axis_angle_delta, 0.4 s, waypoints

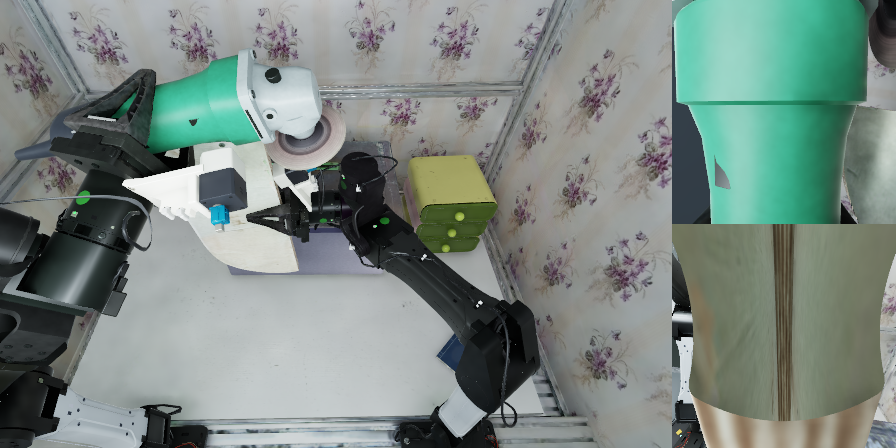R 274 62 445, -10 99 4, 99 10 12, 20. L 180 91 699, 88 -30 37, 32 -18 -93, 56. Camera -133 -69 887, 65 -1 -76, -2 -100 0

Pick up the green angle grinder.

right position: -0.1 -0.3 0.1; rotation: -0.60 0.79 0.08 0.3; gripper: 0.0
left position: -0.4 17.0 -8.9; rotation: -0.95 0.31 0.09 39.4; gripper: 1.6
